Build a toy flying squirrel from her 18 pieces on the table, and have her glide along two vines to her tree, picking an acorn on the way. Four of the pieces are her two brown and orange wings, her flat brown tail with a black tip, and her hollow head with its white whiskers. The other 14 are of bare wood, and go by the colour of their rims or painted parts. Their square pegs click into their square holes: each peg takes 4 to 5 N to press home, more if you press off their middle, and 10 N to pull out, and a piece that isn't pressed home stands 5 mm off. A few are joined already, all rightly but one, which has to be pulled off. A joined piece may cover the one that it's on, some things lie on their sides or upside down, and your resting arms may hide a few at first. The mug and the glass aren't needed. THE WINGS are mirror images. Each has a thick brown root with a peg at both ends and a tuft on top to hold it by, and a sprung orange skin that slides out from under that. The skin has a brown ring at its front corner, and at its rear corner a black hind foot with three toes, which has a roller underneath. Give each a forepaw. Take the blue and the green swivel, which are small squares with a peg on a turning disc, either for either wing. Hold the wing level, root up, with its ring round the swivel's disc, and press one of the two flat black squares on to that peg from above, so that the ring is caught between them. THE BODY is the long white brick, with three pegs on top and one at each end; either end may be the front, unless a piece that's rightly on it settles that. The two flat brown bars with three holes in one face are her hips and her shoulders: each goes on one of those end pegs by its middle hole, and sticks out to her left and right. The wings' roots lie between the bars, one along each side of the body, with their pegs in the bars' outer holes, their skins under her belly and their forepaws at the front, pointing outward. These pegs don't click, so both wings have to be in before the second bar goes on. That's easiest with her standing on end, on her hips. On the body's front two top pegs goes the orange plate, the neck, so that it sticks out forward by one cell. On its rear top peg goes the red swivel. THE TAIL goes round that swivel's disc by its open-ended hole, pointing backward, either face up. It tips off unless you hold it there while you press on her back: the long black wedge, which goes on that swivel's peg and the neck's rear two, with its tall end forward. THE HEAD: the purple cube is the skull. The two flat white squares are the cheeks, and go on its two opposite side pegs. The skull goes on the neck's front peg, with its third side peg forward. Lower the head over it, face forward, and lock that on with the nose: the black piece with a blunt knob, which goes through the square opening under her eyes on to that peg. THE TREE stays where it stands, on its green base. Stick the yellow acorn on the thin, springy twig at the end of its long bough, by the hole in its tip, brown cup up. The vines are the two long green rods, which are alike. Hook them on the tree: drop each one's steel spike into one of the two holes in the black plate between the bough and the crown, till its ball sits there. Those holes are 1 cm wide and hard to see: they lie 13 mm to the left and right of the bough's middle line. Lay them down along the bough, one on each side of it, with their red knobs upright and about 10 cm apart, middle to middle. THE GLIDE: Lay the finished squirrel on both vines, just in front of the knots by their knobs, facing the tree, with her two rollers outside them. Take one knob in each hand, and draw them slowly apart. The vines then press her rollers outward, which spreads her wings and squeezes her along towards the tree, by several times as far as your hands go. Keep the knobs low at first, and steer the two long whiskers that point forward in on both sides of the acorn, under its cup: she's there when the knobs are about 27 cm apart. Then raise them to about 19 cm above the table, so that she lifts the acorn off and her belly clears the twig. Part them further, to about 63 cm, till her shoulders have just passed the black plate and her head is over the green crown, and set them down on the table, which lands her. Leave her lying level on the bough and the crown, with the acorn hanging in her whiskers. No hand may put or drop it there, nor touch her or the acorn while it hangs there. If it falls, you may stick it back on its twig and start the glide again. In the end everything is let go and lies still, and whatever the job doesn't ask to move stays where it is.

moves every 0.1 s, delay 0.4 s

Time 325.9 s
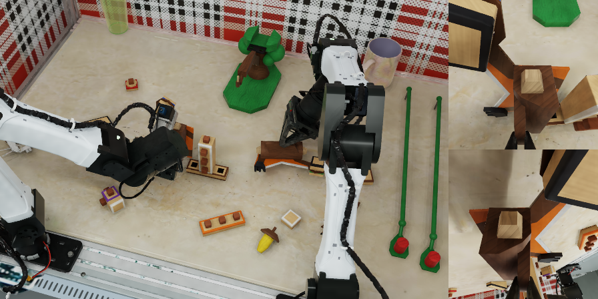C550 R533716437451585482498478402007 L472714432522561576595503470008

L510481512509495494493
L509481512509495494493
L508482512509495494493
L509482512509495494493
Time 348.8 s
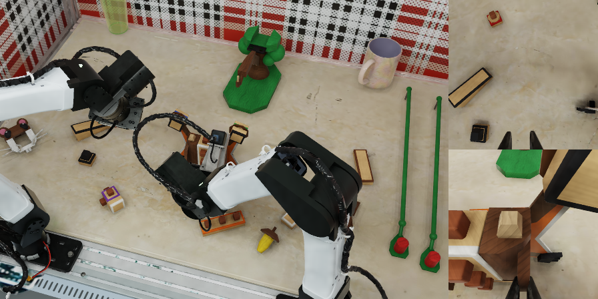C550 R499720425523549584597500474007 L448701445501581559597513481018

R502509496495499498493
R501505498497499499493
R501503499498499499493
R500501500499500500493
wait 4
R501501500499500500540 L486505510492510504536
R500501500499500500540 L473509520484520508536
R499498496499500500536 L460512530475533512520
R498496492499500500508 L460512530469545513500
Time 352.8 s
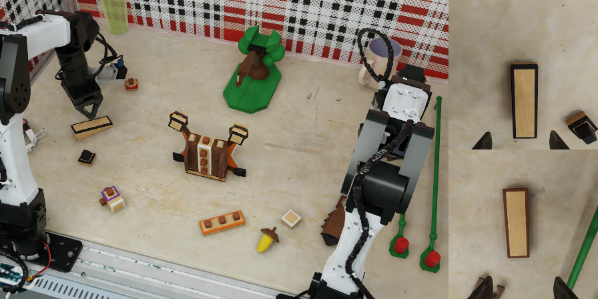C550 R585718429503597522600497497053 L418720466499600501555502416053

R491504503501496504500 L501501497
R491503502501496504500 L501501497
R491503501500496504500 L501501497
R491503501500496504500 L500501497
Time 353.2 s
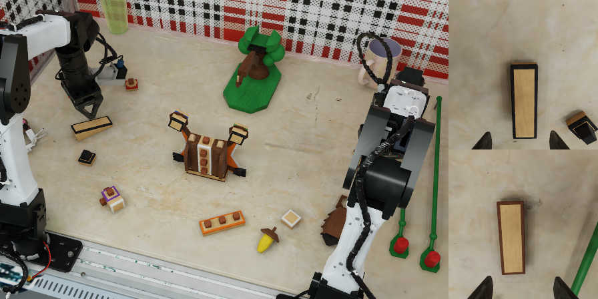C550 R586720432505597525600496497053 L418720466499600501555502416053

R491503500500496504500 L501501497
R491502501500496504500 L501501497
R491502500500496504500 L501501497
R491502500501496504500 L500501497
R491502500501496504500 L500501497
R491502500500496504500 L500501497
R491502500500496504500 L501501497
R491502500500496504500 L501501497
R491502500500496504500 L500501498
R491502501500496504500 L500501498
R491502501501496504500 L500501498
R492501500500497504500 L500500498
R493501500500497503500 L500500498
R494501499500497503500 L500500498
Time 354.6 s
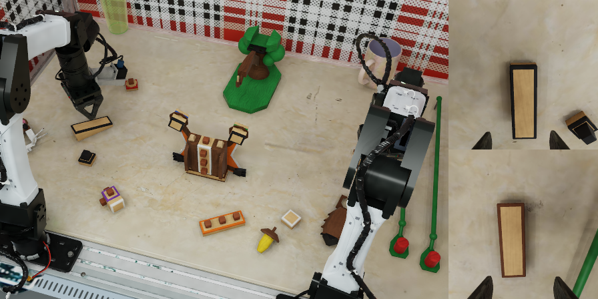C550 R586721433504597526600496498053 L418721466499600501554501416053

R494501499500497503500 L500500498
R494501499500498503500 L500500498
R494501499500498503500 L500500498
R494501499500498503500 L500500498
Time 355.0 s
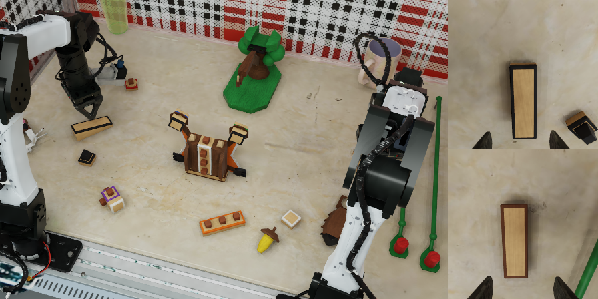C550 R585721433503597526600497499053 L418721466499600501554501416053

R494501500500498503500
R494501499500498503500
R494501499500498503500
R494501499500498503500
R494501499500498503500
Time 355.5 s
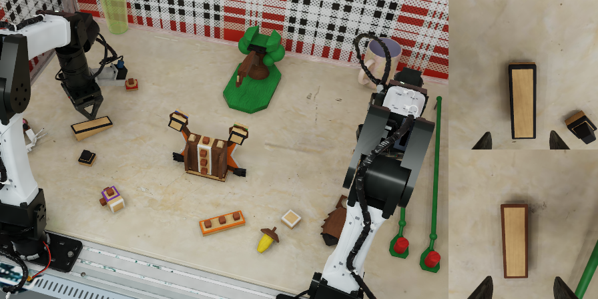C550 R585721433503597526600497499053 L418721465499600500554501416053

R494501499500498503500
R495501499500498503500
R496505500 L500504500
R497508501 L501507500
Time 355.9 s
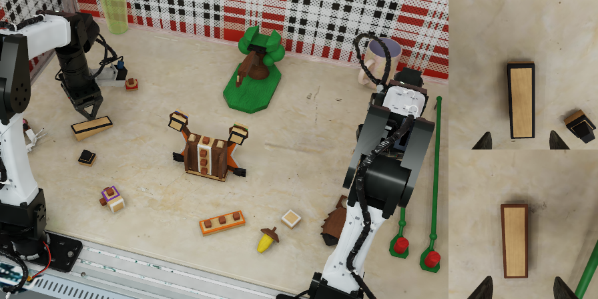C550 R585721433503597526600497499053 L418721465499600500554500416053

R497517504 L501517501500499501500
R497523507 L502523502500499501500
R497520508 L502520503
R499517508 L502517505502498501500
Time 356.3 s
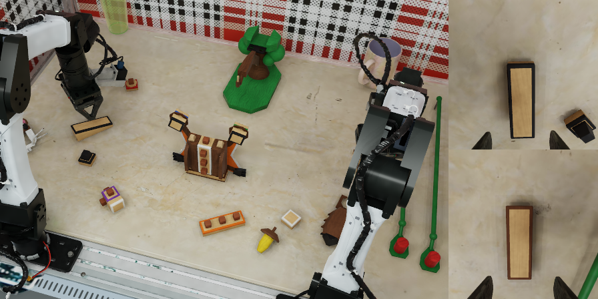C550 R584721433501596527600499500053 L418721465499600499554500416053

R501512509 L502514506503498501500
R502512509 L502514506503498501500
R501510507 L501512505502498501500
R501510505 L500510505502498501500
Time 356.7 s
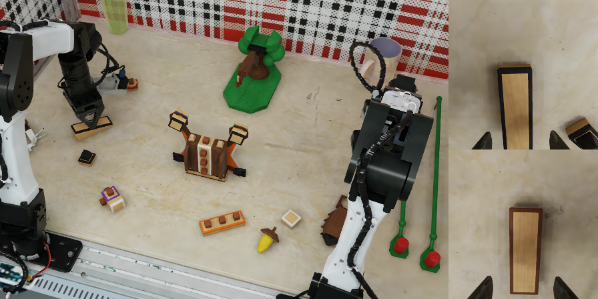C550 R583727434499597524600500502053 L418727464498600496554498416053

R501509505 L500509505503498501500
R501510505 L500509504502498501500
R501509504 L500509503
R500508503 L500508504502498501500
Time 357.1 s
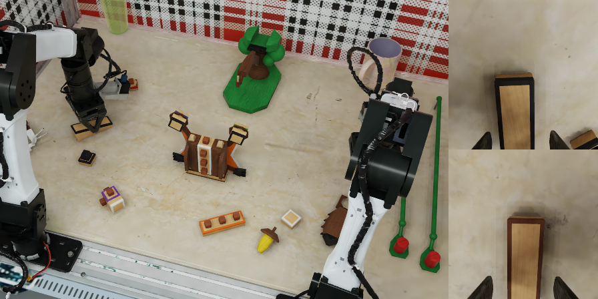C550 R583731436499597525600500502053 L419731464498600497554498416053

R501507503 L500508503502498501500
R501505503 L499506502502498501500
R501504502 L499504503502498501500
R500503501 L500502503
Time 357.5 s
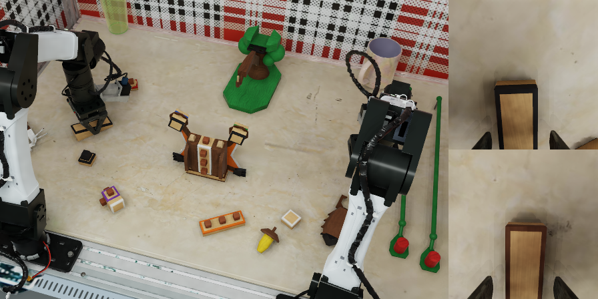C550 R583733437499597525600500503053 L419733465498600497554498416053

R500503501 L500501503
R500503500 L499501503
R500502501 L499501502
R500502501 L499501502
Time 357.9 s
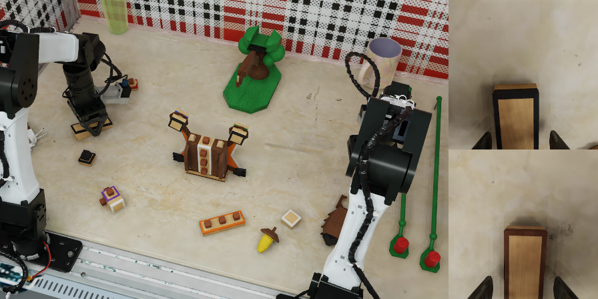C550 R583734437500597526600500503053 L419734464498600497554498416053

L500501502
R501502501 L500501502
R501502500 L499501502
L499501502
L500501502
L500501502
L500501503
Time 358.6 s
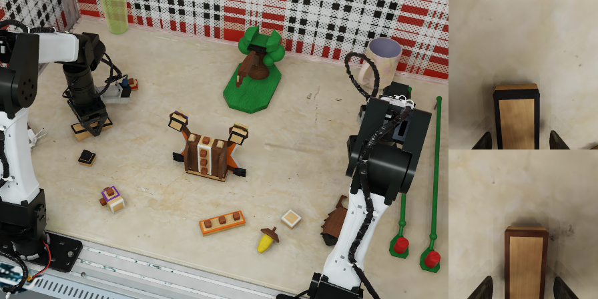C550 R583734437500597526600500502053 L419734465498600497554499416053

L499501502
L499501502
L499501502
L499501502
L500501502
L500501502
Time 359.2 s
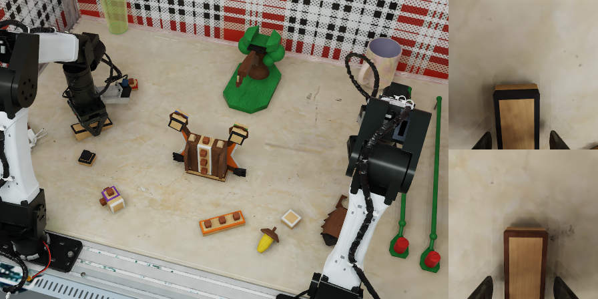C550 R583735437500597526600500501053 L419734465498600497554499416053

L499500502
hold
hold
hold
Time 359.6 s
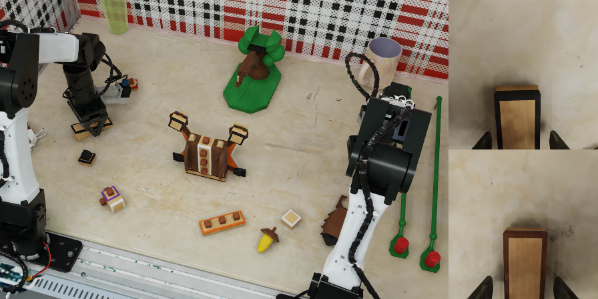C550 R583735437500597526600500501053 L419735465498600498555499416053

hold
hold
hold
hold
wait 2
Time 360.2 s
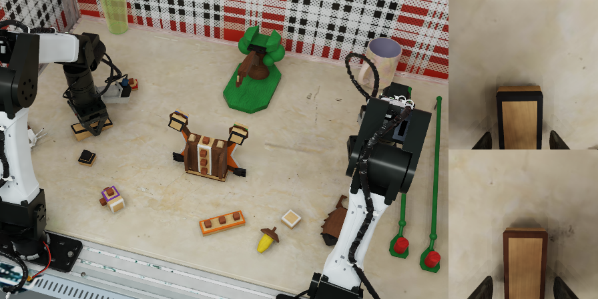C550 R583735437500597526600500501053 L419735465498600498555500417053

R500500500500499499460 L501500500500500500460
R500500500500499499460 L501500500500500500460
R501500500500499499465 L501500500500500500465
R500499501500499500470 L500500500500500500470
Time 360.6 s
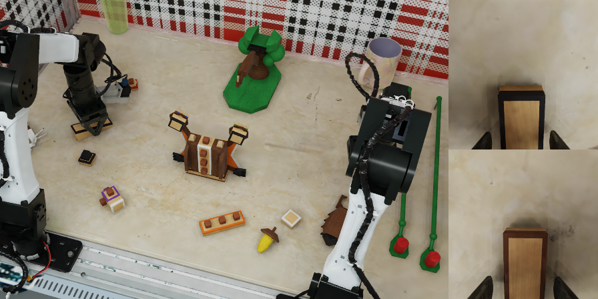C550 R583735437500597526600500501053 L418735465497600498556500417053

R500499501500499500470 L500500500500500500470
R500499501500499500470 L500500500500500500470
hold
hold
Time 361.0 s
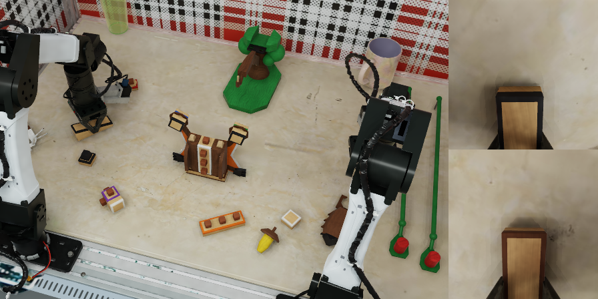C550 R583735437500597526600500501030 L419735465497600499556500417031

R500493500 L500492500
R500486500 L500485500
R494471500500497500490 L500473500500510500490
R487457500501494499490 L501461502501519499490
R472443500502488499490 L502459505502537499490
R459433499503482499490 L502463505503551498490
R451429498503479499490 L502481503502560498490
R448431495502478500490 L502497501501563498490
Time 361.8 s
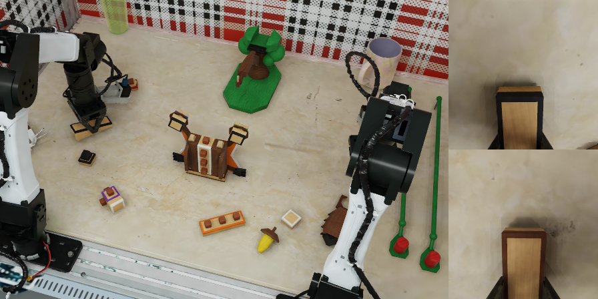C550 R582733437499597524600501502030 L418733465497600497553499415031

R447436490501478501490 L502507502501552498490
R446438487500478501490 L502514501500540498490
R446438486500477501490 L503517502500525498490
R446437486500477501490 L503518503500515498490
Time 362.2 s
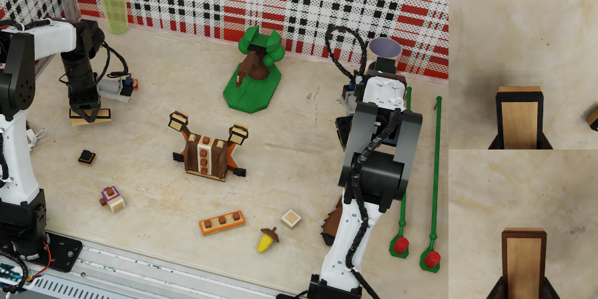C550 R571717438497597525598499518030 L419726466497600500513500401031

R445442485500476502490 L503515503500508498490
R444449482499476502490 L503511502500505497490
R440462481498474502490 L503505502501504497490
R438472482497473501490 L502503501500503498490
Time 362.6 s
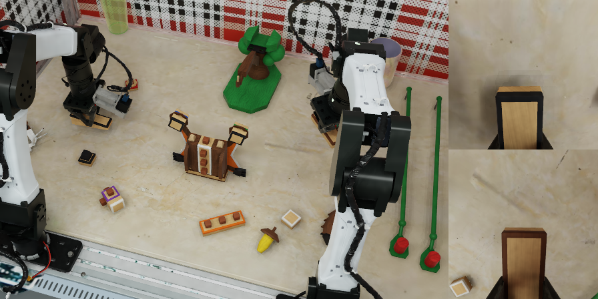C550 R555701439492597524591498540031 L418730466497600500478500403031

R434484484496472501490 L502501500500503498490
R433491485496471501490 L502500500499502498490
R432495486497470501490 L502500500499502498490
R432495487498469501490 L502500499499502498490
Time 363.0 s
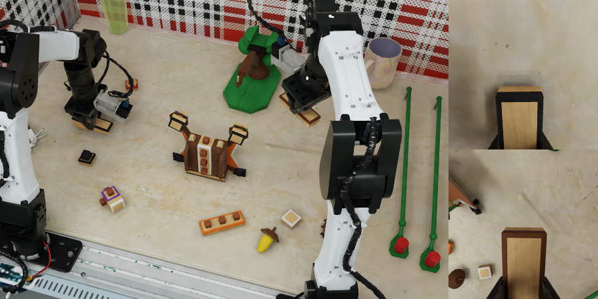C550 R537685437485596524578496562030 L419733467498600501474500404031

R438494489499472501490 L502500499499502498490
R445494489499474502490 L502500499499502498490
R462495489499481502490 L502500499499502498490
R474495490499486501490 L502500499499502498490
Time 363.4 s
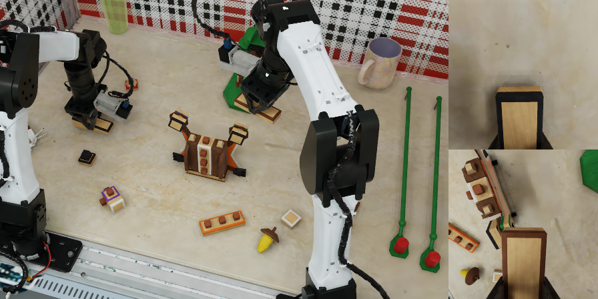C550 R514683434480597516555498583031 L419734467498600501473501404031

R487495491499492501490 L502500500
R493494493499496501490
R497495493499497501490
R498494494
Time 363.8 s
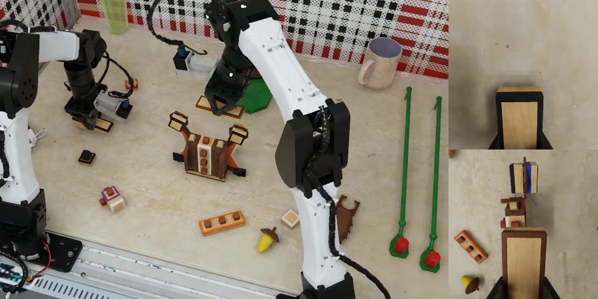C550 R497683433477597511533498594031 L419734467498600501473501404031

R497494495
R497495495
R497495496
R497495495
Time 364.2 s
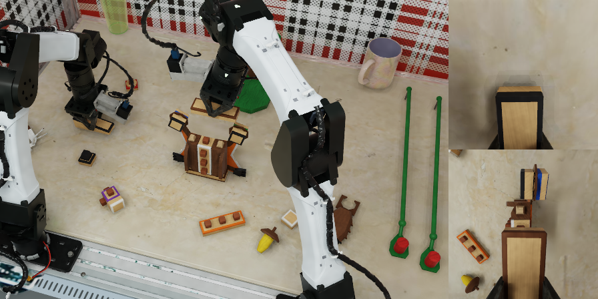C550 R496683432477597509529498596031 L419734467499600501472501404031

R497496495 L500499501
R497495495 L500499501
R497496496
R497495495
R497495495
R497496496
R497495496
R497495496
R497495495
R497495495
R497495495
R497495495
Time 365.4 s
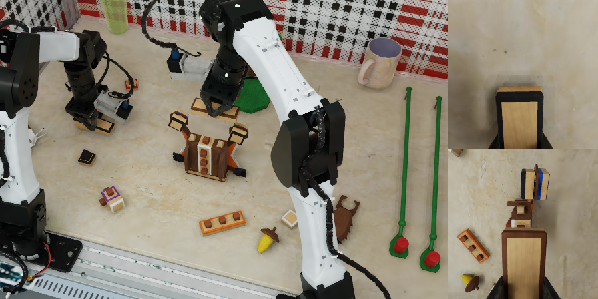C550 R496683432477597509529498596031 L419734467499600501471500404031

R497495495
R497495495
R497495496
R497496497
R498497498
R499498498
R499498498
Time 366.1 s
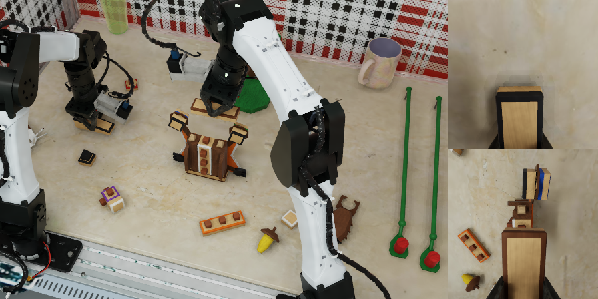C550 R495683432477597509528498596031 L419734467499600501471500404031

R499500499
R498503499
R496509500
R494516501
R493519502
R492517504502501502490
R491514506504502503490
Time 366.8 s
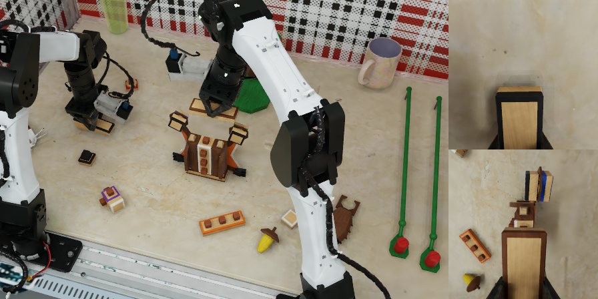C550 R495683432476597508528499596031 L419734467499600501471500404031

R491510507505502504490
R491510506505502504490
R492508505505502503490
R494505503504502502490
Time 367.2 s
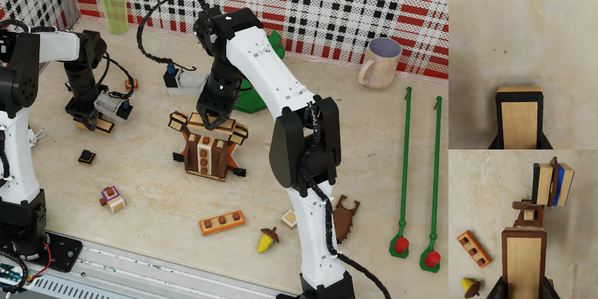C550 R493692431478598503526503596031 L419734467499600501471500404031

R496502503504502502490
R497501503504502502490
R499502502504503502490
R499499502503503502490
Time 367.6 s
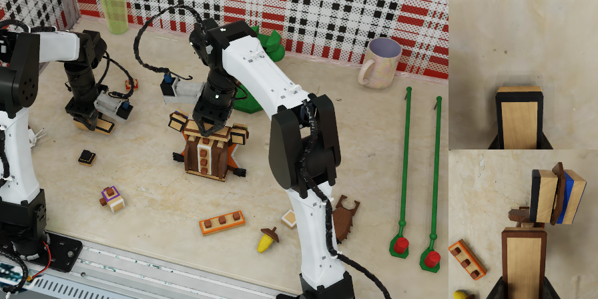C550 R491699432477597504526502597031 L419734467499600501471500404031

R499497502504502502490
R499495502504502502490
R500497501504502502490
R501496500503502502490
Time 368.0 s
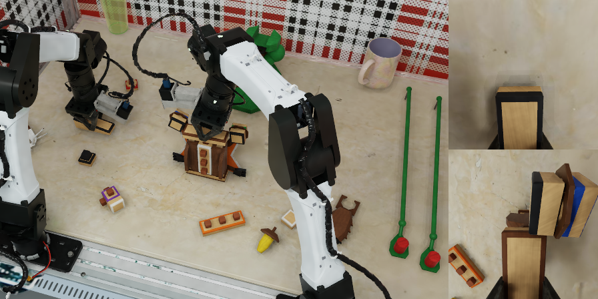C550 R490703433477597504526502596031 L419734467499600501471500404031

R500496500503502502490
R500496500503502501490
R500496500502502501490
R501496500502502501490
